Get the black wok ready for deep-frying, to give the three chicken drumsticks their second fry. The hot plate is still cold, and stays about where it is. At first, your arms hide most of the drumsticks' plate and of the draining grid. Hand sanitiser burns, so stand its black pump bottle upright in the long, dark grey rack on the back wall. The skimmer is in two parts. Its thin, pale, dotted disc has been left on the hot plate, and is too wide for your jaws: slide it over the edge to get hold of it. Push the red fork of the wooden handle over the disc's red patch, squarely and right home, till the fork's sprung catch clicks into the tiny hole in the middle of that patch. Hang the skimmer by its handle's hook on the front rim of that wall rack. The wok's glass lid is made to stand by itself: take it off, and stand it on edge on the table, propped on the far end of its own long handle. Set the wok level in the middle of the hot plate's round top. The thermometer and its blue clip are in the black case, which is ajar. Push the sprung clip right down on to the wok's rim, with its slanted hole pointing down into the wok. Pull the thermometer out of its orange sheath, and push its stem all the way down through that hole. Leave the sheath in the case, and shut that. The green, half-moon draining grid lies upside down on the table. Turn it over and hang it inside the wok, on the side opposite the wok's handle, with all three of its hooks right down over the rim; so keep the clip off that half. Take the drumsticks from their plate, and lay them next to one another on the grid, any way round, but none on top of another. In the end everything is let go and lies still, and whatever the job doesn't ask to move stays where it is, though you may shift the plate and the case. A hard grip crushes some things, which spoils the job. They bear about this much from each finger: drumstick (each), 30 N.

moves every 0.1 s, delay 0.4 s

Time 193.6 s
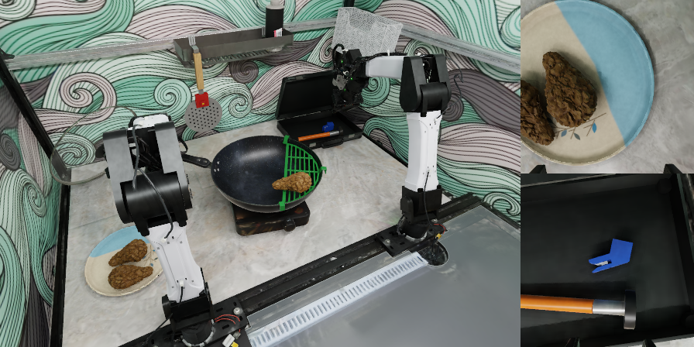C539 R571635501494587549597493524036 L422638377461592488509517598069

L498508485504477513500
L498506486503481512500
L499506486501485510500
L500506486500487509500
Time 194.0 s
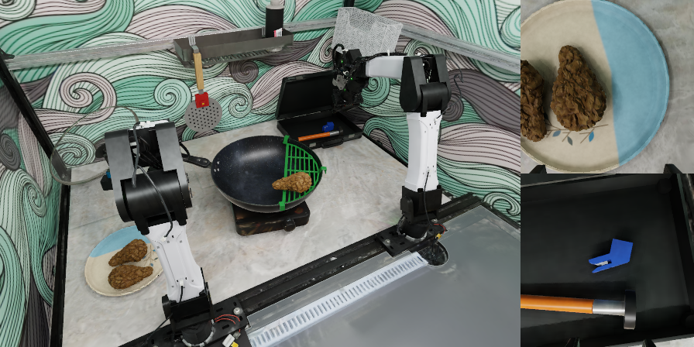C539 R571635501494587549597493524036 L421640374456589484481508598069

L501507486499489508500
L501506487498491507500
L500504488496495506500
L499501490496498505500
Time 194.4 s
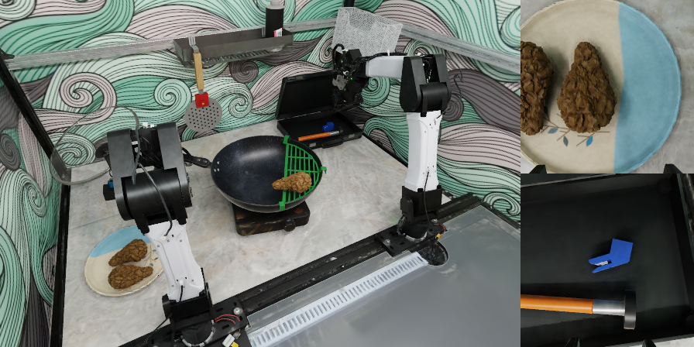C539 R571635501494587549597493524036 L421642371453586481461499592069

L499500490495499504500
L499500490495500504500
L499500490495501503500
L500500491495501502500
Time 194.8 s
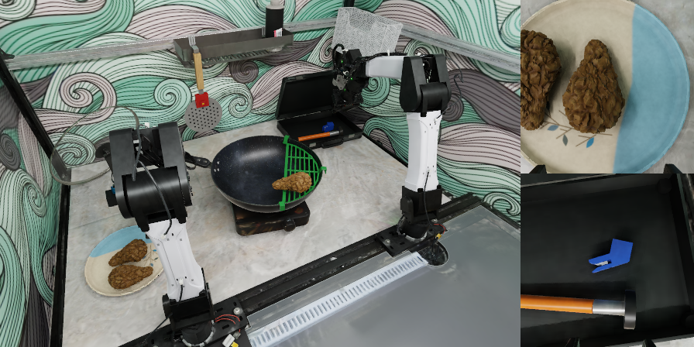C539 R571635501494587549597493524036 L422643370452585479454496589069

L500500493496501501500
L500499496497501501500
L500500497
hold
